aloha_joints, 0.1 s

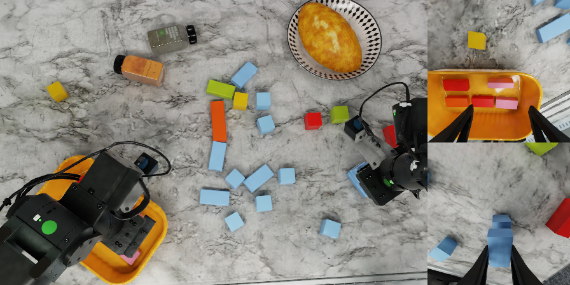R joints -2 81 51 -55 -1 -31, 243 -308 63, 9 0 -100, 50 -87 4, 28. L joints -38 77 58 -62 1 0, 197 149 107, 12 -10 -99, -61 -79 1, 76. Camera 152 -3 749, 25 -1 -97, -6 -100 0
[-0.655, 1.347, 1.012, -1.076, 0.012, -0.008, 0.83, -0.032, 1.412, 0.897, -0.963, -0.017, -0.545, 0.31]

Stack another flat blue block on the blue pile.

[-0.655, 1.347, 1.012, -1.076, 0.012, -0.008, 0.84, -0.046, 1.460, 0.897, -0.934, -0.012, -0.569, 0.00]
